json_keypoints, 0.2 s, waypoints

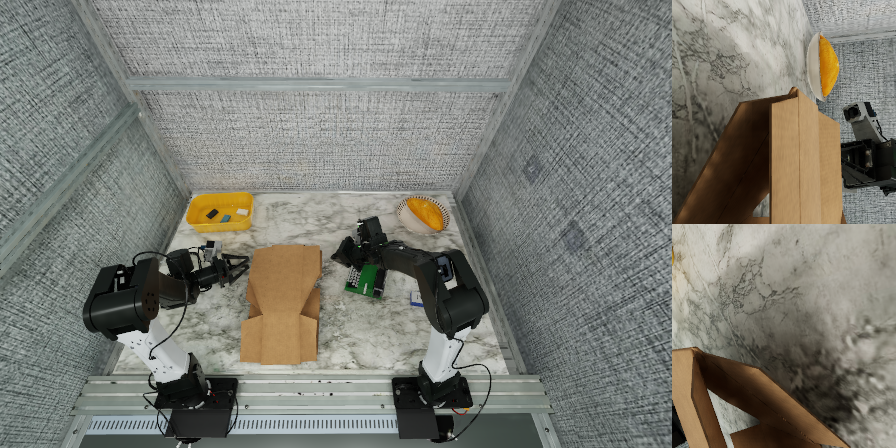R 375 -53 89, 30 70 -64, -26 -59 -77, 0. L 348 234 92, 52 -83 -21, -2 -26 97, 49. Camera -125 -52 873, 63 -1 -78, 0 -100 0
{"right": {"points": [338.5, -137.8, 166.3, 377.5, -47.6, 96.7, 372.2, -59.3, 81.4]}, "left": {"points": [285.4, 333.1, 116.8, 347.5, 225.1, 125.5, 349.0, 242.8, 58.5]}}

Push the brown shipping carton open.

{"right": {"points": [338.5, -137.8, 166.2, 377.5, -47.6, 96.6, 372.2, -59.3, 81.3]}, "left": {"points": [300.1, 313.0, 113.0, 362.9, 205.9, 127.5, 365.1, 220.9, 59.0]}}
